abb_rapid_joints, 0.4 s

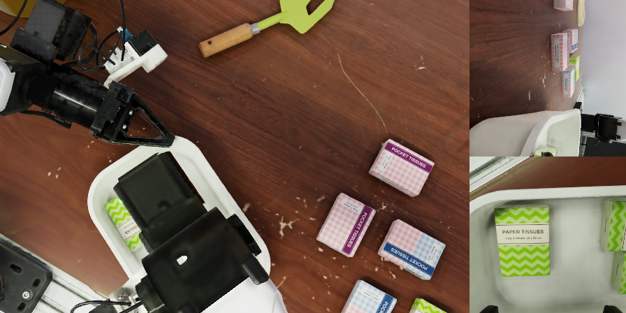R joints 64 108 90 -68 -7 -87, 137 41 116, -10 11 -99, 47 88 5, 61. L joints 2 95 36 -13 71 -13, 262 155 75, 12 -94 -32, -3 -33 94, 4. Camera 157 -6 760, 18 10 -98, 49 -87 0
T_ROB_R: MoveAbsJ [64.3,107.5,90.1,-67.9,-7.1,-87.5], vmax, fine, tool0;
T_ROB_R: g_MoveTo 61.2;
T_ROB_L: MoveAbsJ [1.9,95.1,35.7,-13.4,70.6,-12.8], vmax, fine, tool0;
T_ROB_L: g_MoveTo 3.6;

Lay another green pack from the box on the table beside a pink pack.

T_ROB_R: MoveAbsJ [64.9,109.8,89.8,-69.6,-7.4,-87.9], vmax, fine, tool0;
T_ROB_R: g_MoveTo 61.0;
T_ROB_L: MoveAbsJ [2.0,95.2,35.3,-13.4,67.7,-13.2], vmax, fine, tool0;
T_ROB_L: g_MoveTo 4.0;
